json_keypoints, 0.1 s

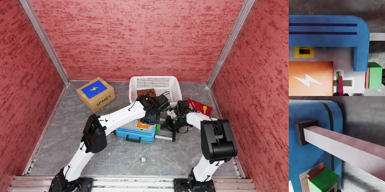R 303 -160 63, 11 67 -73, -11 -72 -68, 0. L 311 -88 124, 28 -6 -96, -15 -99 2, 3. Camera -135 -45 882, 64 -1 -77, 1 -100 1
{"right": {"points": [290.2, -240.9, 151.1, 304.4, -152.8, 70.2, 302.1, -167.3, 56.6]}, "left": {"points": [276.9, -80.4, 238.5, 309.4, -99.3, 123.9, 312.8, -76.7, 123.5]}}

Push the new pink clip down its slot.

{"left": {"points": [276.5, -79.5, 233.6, 308.5, -96.0, 118.7, 311.6, -76.3, 118.5]}}
